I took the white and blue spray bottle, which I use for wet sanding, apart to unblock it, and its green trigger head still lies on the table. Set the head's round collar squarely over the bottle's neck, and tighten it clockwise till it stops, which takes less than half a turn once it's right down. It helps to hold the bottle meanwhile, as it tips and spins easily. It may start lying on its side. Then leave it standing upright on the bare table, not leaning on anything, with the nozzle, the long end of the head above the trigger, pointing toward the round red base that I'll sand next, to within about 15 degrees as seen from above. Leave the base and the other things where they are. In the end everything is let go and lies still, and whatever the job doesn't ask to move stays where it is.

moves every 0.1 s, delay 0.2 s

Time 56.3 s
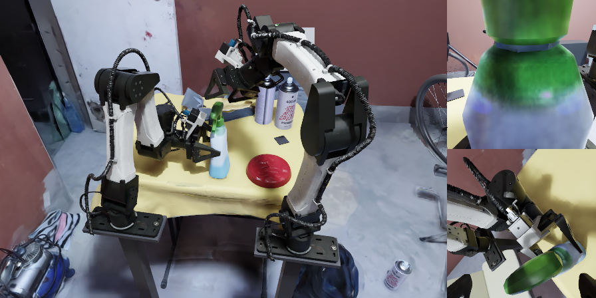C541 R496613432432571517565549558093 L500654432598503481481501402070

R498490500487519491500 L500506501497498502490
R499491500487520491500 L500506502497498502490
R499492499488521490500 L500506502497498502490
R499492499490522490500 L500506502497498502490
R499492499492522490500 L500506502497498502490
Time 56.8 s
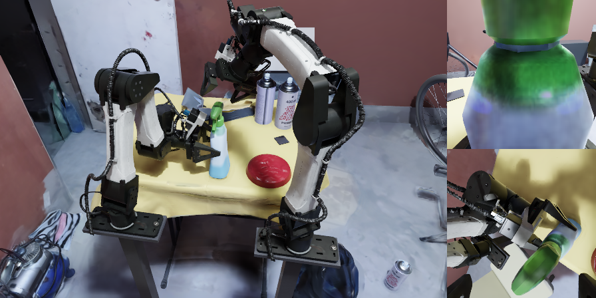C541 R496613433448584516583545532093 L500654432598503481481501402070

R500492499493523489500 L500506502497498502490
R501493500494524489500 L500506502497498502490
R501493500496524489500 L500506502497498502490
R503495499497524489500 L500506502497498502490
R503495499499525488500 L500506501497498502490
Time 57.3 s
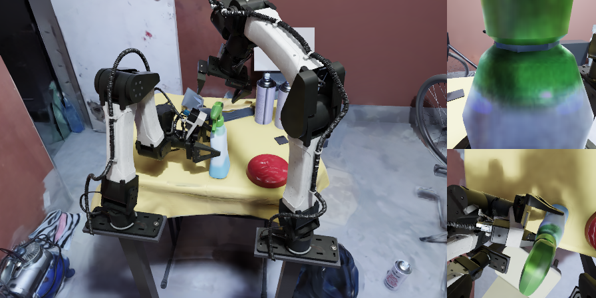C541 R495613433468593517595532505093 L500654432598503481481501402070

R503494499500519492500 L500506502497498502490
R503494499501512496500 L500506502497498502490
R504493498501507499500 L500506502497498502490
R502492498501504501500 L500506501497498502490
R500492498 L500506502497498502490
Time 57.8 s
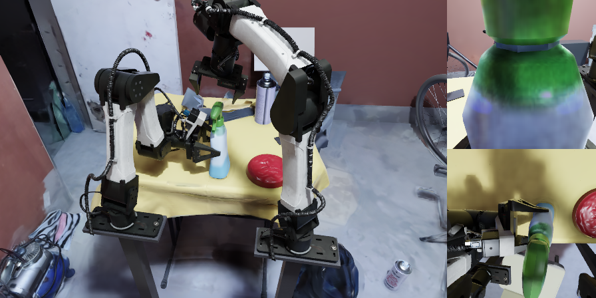C541 R495614434484596521597520483093 L500654432598503481481501402070

R499492497 L500506502497498502490
R499492497 L500506502497498502490
R499494497 L500506501497498502490
R499496497 L500506502497498502490
R500498496 L500506502497498502490
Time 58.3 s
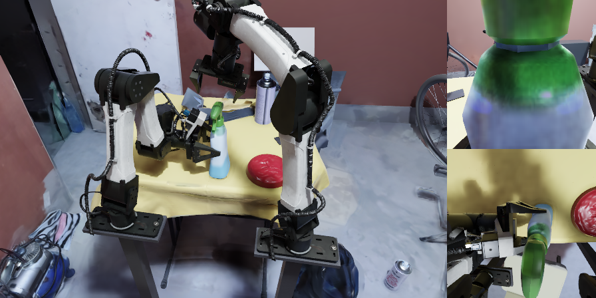C541 R496613434484596523596520481093 L500654432598503481481501402070

R500499496 L500506502497498502490
R501499496 L500506501497498502490
R501499497 L500506502497498502490
R501499497 L500506502497498502490
R501499497 L500506502497498502490
R501499497 L500506502497498502490
R501499497 L500506502497498502490
R501499497 L500506502497498502490
R501499497 L500506501497498502490
R501499497 L500506501497498502490
R502499498 L500506502497498502490
R502499498 L500506502497498502490
R501500498 L500506502497498502490
R501500498 L500506501497498502490
R501500498 L500506502497498502490
R501501498 L500506502497498502490
R501504498498500499460 L500506502497498502490
R502507498497501498460 L500506502497498502490
R502511498496501497469 L500506502497498502490
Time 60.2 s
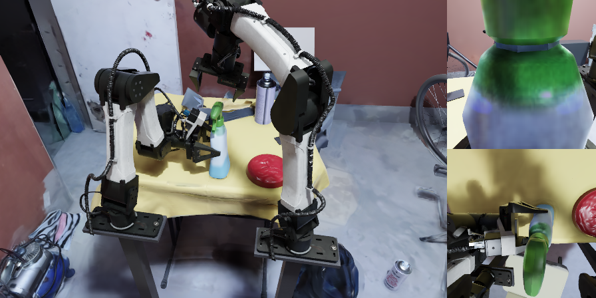C541 R496612434484596523596521481084 L500654432598503481481501402070

R502515498494502496490 L500506502497498502490
R503523497492502494495 L500506501497498502490
R503530497490502493500 L500506502497498502490
R503537497488501491500 L500506502497498502490
R502539498487501491500 L500506502497498502490
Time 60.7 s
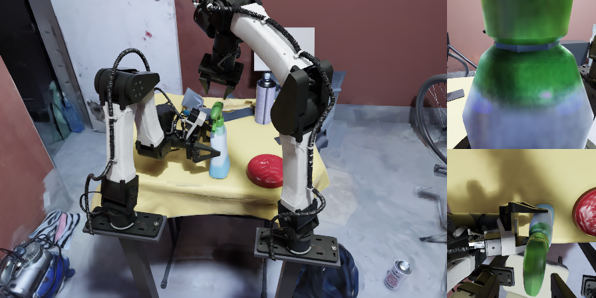C541 R496612434484596522596520480045 L500654432598503481481501402070

R501540499487501490500 L500506502497498502490
R501540499487501490500 L500506502497498502490
R501537499487501491500 L500506502497498502490
R502531498489501492500 L500506502497498502490
R502528498490501493500 L500506501497498502490
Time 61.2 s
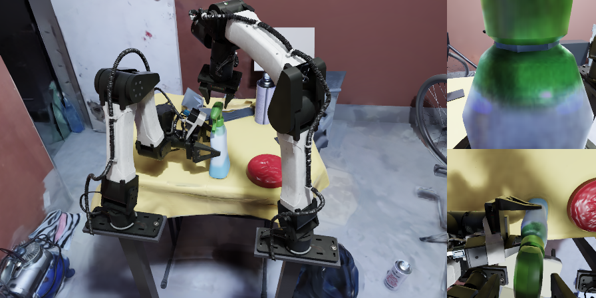C541 R496620433490598515597513479045 L500654432598503481481501402070

R503528497490501493500 L500506501497498502490
R503530497490501492500 L500506502497498502490
R503532497489501492500 L500506502497498502490
R503532497489501492500 L500506502497498502490
R502528498490501493500 L500506501497498502490
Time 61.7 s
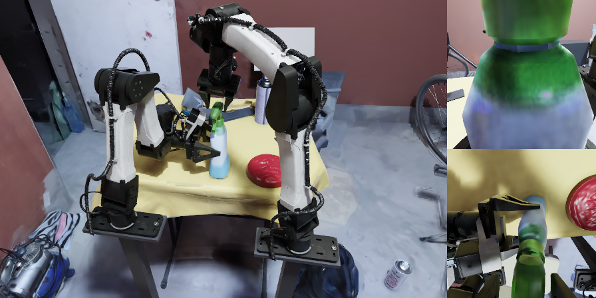C541 R496623434492599511597510478045 L500654432598503481481501402070

R503525498492501493500 L500506502497498502490
R503522498492501494500 L500506502497498502490
R503521497493501494500 L500506502497498502490
R503521497493501494500 L500506502497498502490
R503521497493501494500 L500506502497498502490
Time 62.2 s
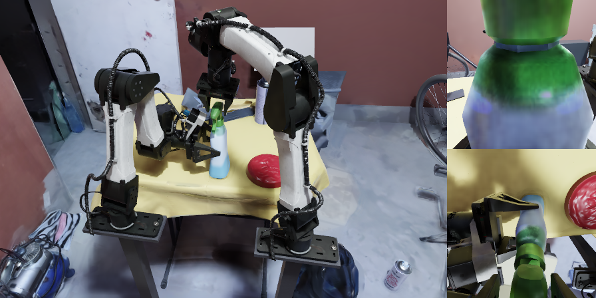C541 R496625434494599509597508478045 L500654432598503481481501402070

R502518498493501495500 L500506502497498502490
R501512498495501497500 L500506502497498502490
R501504498 L500506501497498502490
R502500497 L500506501497498502490
R502499497 L500506502497498502490
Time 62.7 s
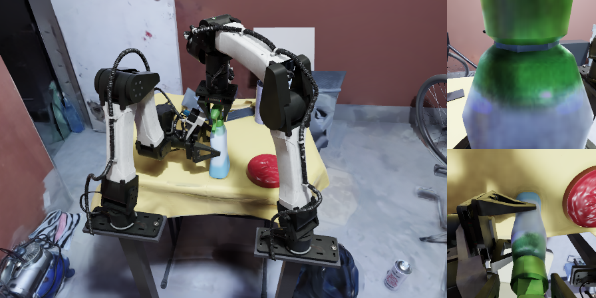C541 R496631433498600503597502477045 L500654432598503481481501402070

R502499497 L500506502497498502490
R502499497 L500506502497498502490
R502499497 L500506502497498502490
R502499498 L500506502497498502490
R502499498 L500506501497498502490
R502499498 L500506501497498502490
R502499497 L500506502497498502490
R502499497 L500506502497498502490
R502499498 L500506502497498502490
R502499498 L500506502497498502490
R502499498 L500506501497498502490
R502499497 L500506502497498502490
R502499498 L500506502497498502490
R502499498 L500506502497498502490
R502499497500500499460 L500506501497498502490
R502499497500500499460 L500506501497498502490
R501499498499500500470 L500506502497498502490
R500499498500500500470 L500506502497497502490
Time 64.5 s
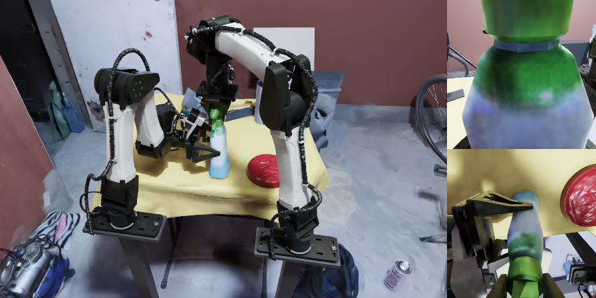C541 R497631433499600502597501477031 L500654432598503481481501402070

R501499499500500500470 L500506502497497502490
L500506502497497502490
L500506502497497502490
L500506502497497502490
L500506502497497502490
L500506502497497502490
L500506502497497502490
L500506502497497502490
L500506502497497502490
L500506502497497502490
L500506502497497502490
L500506502497497502490
L500506502497497502490
L500506502497497502490
R500502499 L500506502497497502490
R500506499 L500506502497497502490
R500506499 L500506502497497502490
R500505499500479499490 L500506502497497502490
R500505499500458498490 L500506502497497502490
R500505500500440497490 L500506503497497502490
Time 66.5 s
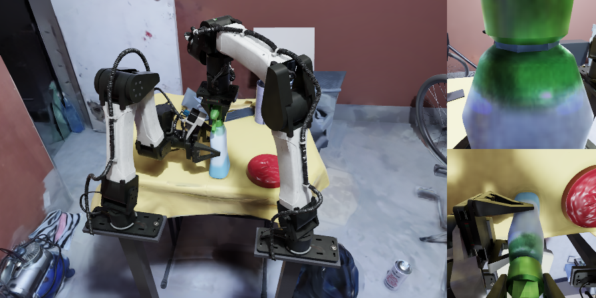C541 R497631433498600504597503478031 L500654432598503481481501402070

R500505500500430496490 L500506503497497502490
R500506500500426496490 L500506502497497502490
R501506500500423496490 L500506502497497502490
R501506500500423496490 L500506502497497502490
R501506500500423495490 L500506503497497502490
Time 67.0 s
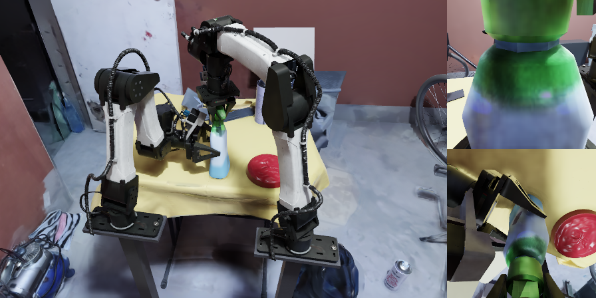C541 R496631433497600504590501544031 L500654432598503481480501402070

R501507500500444496490 L500506503497497502490
R502507501500465496490 L500506503496497502490
R501506502499481497490 L500506503496497502490
R501505502500490497490 L500506503496497502490
R501505503500494497490 L500506503496497502490
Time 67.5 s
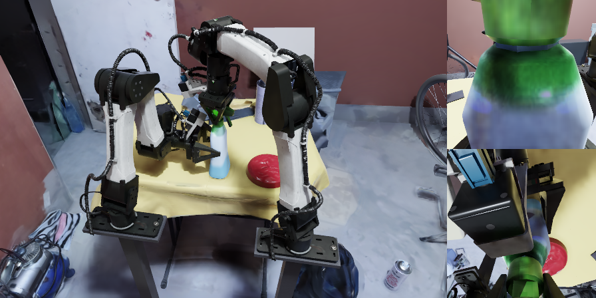C541 R496631432497600503542499591031 L500654432598503480480502402070

R501505503500496497490 L500506503496497502490
R501505502499497498490 L500506503496497502490
R501505502 L501506503496497502490
R501504502 L501506503496497502490
R501504502 L500507503495497502490
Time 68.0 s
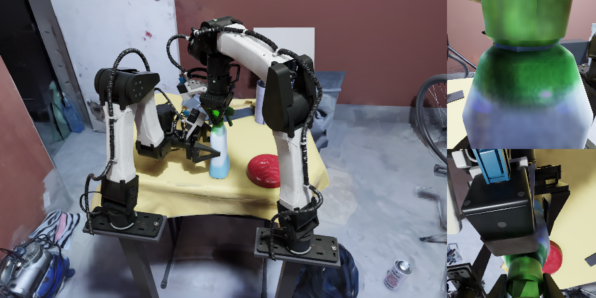C541 R496631432497600503535499594031 L500654432598503480480502402070

R501504502 L500507503495497502490
R501502502 L500507503495497503490
R501501502 L500507503495497502490
R500501502 L500506503496497502490
R500501502 L500506503496497502490
L500507502495497503490
L500506502496497502490
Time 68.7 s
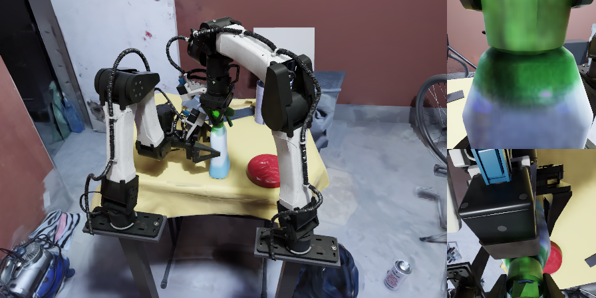C541 R496632432498600502534499594031 L500654432598503480480502402070

L500506502496498502490
L500506502496498502490
L500506502496498502490
R500504501 L500506502496498502490
R500507501 L500506502496498502490
R500510501 L500506502496498502490
R500510501 L500506502496498502490
R500510501501519500490 L500506502496498502490
R500510501500538500490 L500506502496498502490
R500509501500554501490 L500506502496498502490
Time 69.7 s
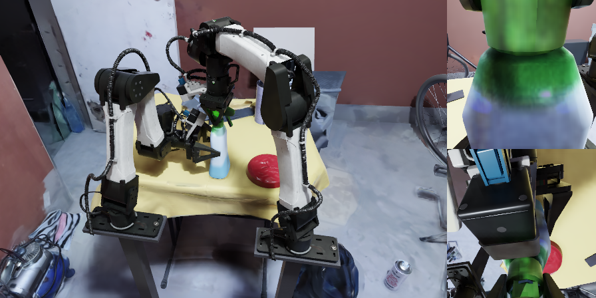C541 R496632432498600501536499593031 L500654432598503480480502402070

R500508501499562501490 L500506502496498502490
R500507501499566501490 L500506502496498502490
R499507501499569502490 L500506502496498502490
R499507500499566502490 L500506502496498502490
R499507500499563502490 L500506502496498502490
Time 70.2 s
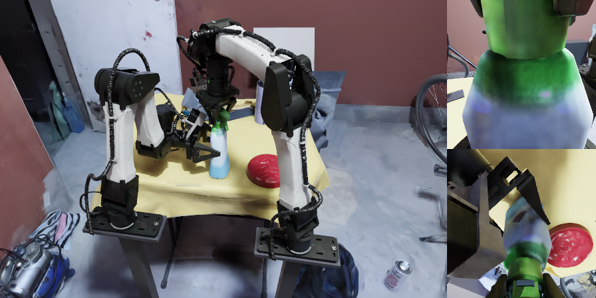C541 R496633433499600502583500555031 L500654432598503480480502402070

R499507500499552502490 L500506502496498502490
R498507500499542502490 L500506502496498502490
R498507499499534502490 L500506502497498502490
R498507499499530502490 L500506502497498502490
R498507499499528502490 L500506502497498502490
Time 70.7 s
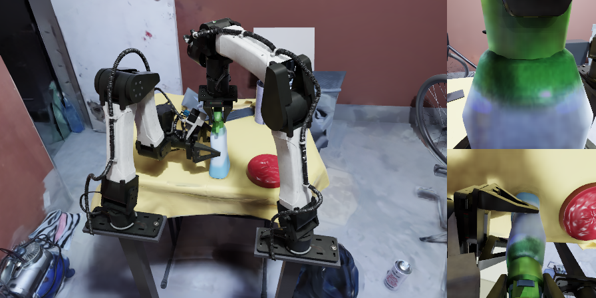C541 R497633433499600503600501496031 L500654432598503480480501402070

R498507499499528502490 L500506502497498502490
R497507499499529502490 L500506501497498502490
R500500500500500500490 L500506501497498502490
R500500500500500500490 L500506501496497502490
L500506502496497502490
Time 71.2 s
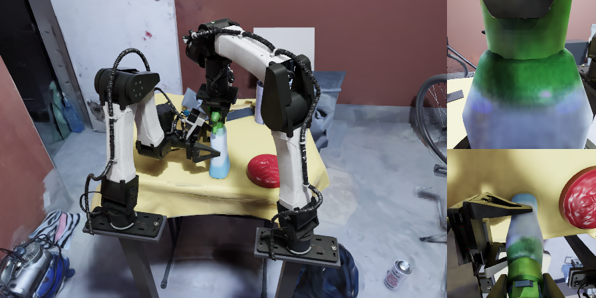C541 R497633433501600504597500477031 L500654432598503480480502402070

L500506502496497502490
R500497500 L500506502496497502490
R500494500 L500506502496497502490
R500494499 L500506502496497502490
R500494499 L500506502497497502490
R500494498 L500506502497497502490
R500494498 L500506502497497502490
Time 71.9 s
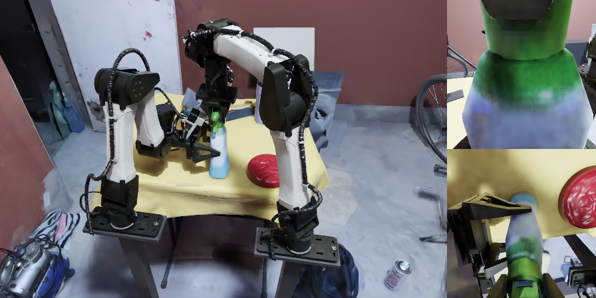C541 R497633433502600503597499477031 L500654432598503480480501402070

R500494498 L500506502497497502490
R500494498 L500506502497497502490
R500494498 L500506502497497502490
R500495498 L500506502497497502490
R500495498 L500506502497497502490
R500495498 L500506502497497502490
R500495498 L500506502497497502490
R500495498 L500506502497497502490
R501492499 L500506502497497502525
R501490499 L500506502497497502525
R501490498 L495505503497495502522
R503496496 L491500505499494501500
R505501493497500498490 L486497506500493500500
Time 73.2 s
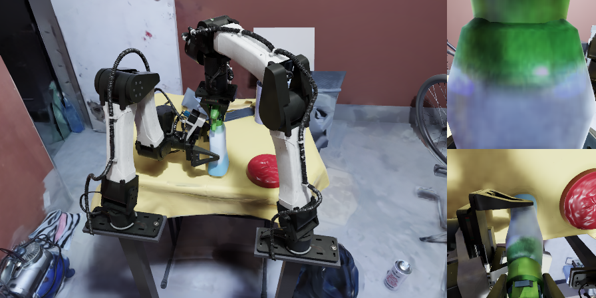C541 R496631434500600506597501477031 L500656432598504481481498402093

R505501494497500498490 L482494507501492500500
R506501494497481497490 L480489507503490499500
R505501494498461497490 L478484507505490499500
R505501494498445497490 L475482509506488499500
R505501494498438498490 L474481510506487499500
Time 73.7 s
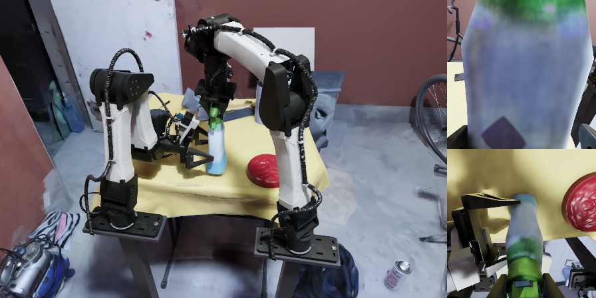C541 R496630434499600506599502484031 L493658433599506491491492401093

R505501494498451498490 L481485508505490499500
R504501493497456499490 L484487506504491499500
R503501493497461499490 L485487507504492499500
R503501493497464500490 L484486507505491499500
R503501493497468500490 L486485507505492499500
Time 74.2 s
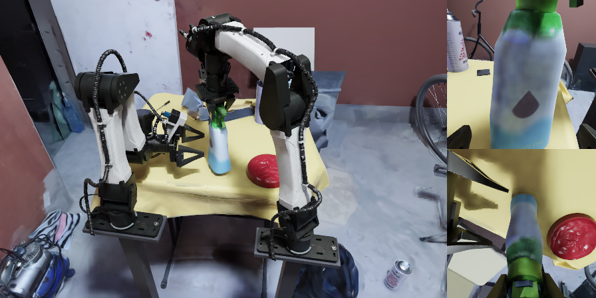C541 R496630435499600506591498542031 L485655435600506504505493400093

R503501492497474500490 L489486506505494499500
R502501492497463500490 L493487505505496499500
R502501492497451500490 L496488504504498500500
R502501492497439500490 L498489503504499500500
R502501492496434500490 L499490503504499500500
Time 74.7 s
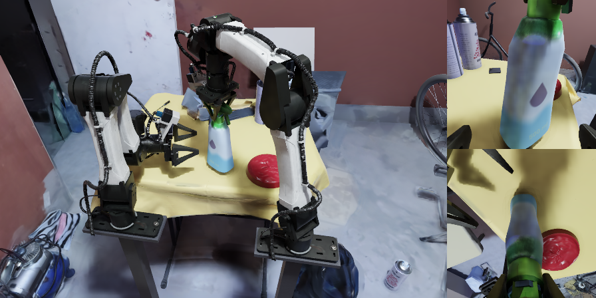C541 R496630435499600505567497574031 L481654436599505512512494401093

R502504491496450500490 L499492504504499499500
R501507491496468500490 L499492504504499499500
R501510491496483501490 L499492504505499499500
R501513491495491501490 L499494503504499500500
R500512492496495501490 L499495503503499500500
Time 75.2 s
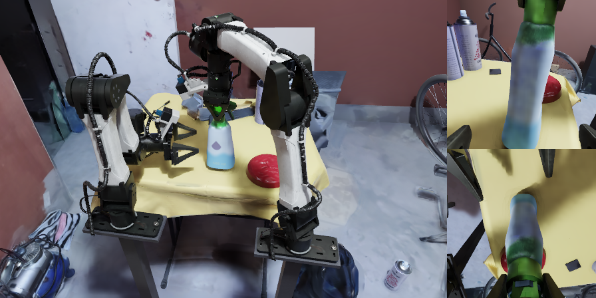C541 R497630435498600504516496599031 L481652436599505512512494401093

R499507495498497502490 L499496502
R498504496499498503490 L500497502
R497504497499498503490 L500498502
R497504497499499503490 L500498501
R497503497499499503490
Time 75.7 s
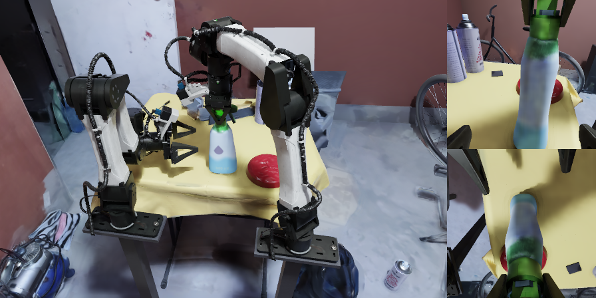C541 R497632434500600501511499599031 L480651436599505513513497401093

R497503497499499503490
R497503498499499503490
R496503499499499503490
R495503499
R495502499
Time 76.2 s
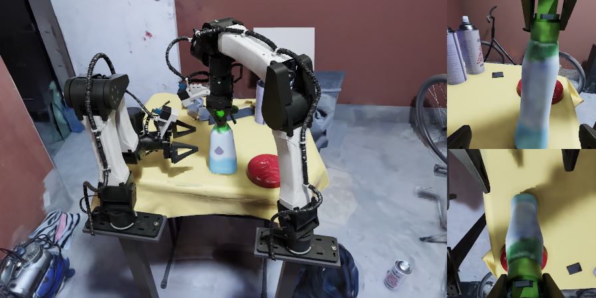C541 R498633433499600501510499599031 L480651436599505513513498401093

R495502500
R496502500
R496502500
R496502500
R496502501
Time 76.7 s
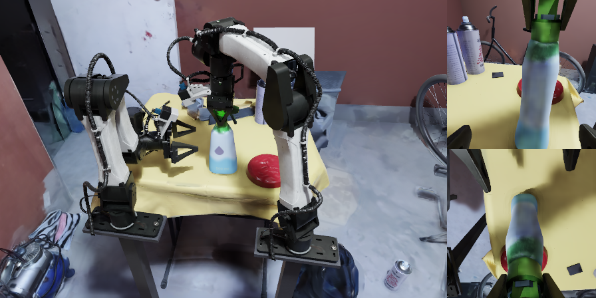C541 R498633433498600501510499599031 L480651436599505513513498401093

R496502501
R496502501
R496502501
R498501500500500501526
R499501500500500500526
R499490501502500501523
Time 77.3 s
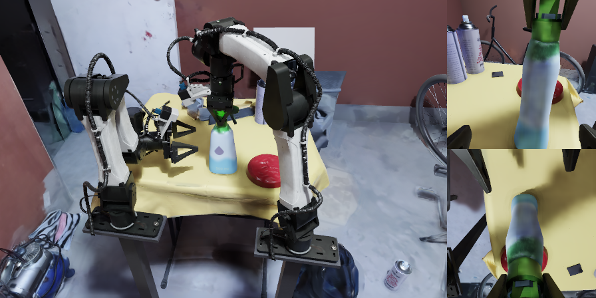C541 R498633433498600501510500599032 L480651436599505513513497401093

R503477507509500501500
R505466509513500502500
R506458509516501503500
R508451508518501504500
R509449507519501504500
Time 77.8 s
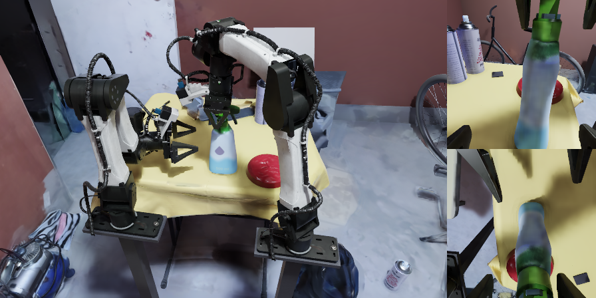C541 R495631431491600498510503599055 L480651436599505513513497401093

R510450506519501504500
R510453506518502503500
R510464506514502501500
R510474507512502499500
R510483506509502497500
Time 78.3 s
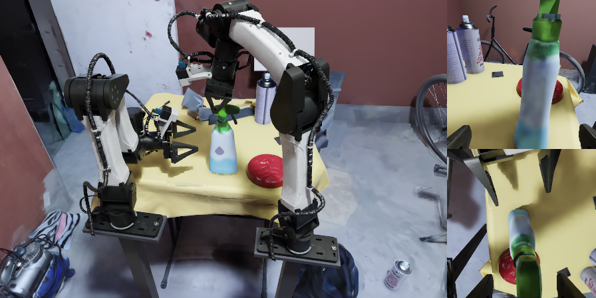C541 R495618432481597512510489599055 L480651436599505513513497401093

R511485506508502497500
R511485506508502497500
R510485506509502497500
R511486506508502496500
R511490505507502496500
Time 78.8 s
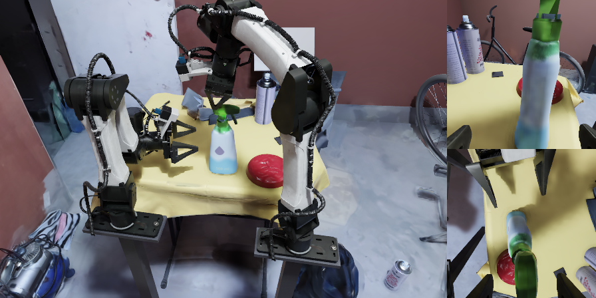C541 R495615432479597515510487599055 L480651436599505513513497401093

R508495505505502496500
R507500502502501496500
R504502502
R502503501
R500503500
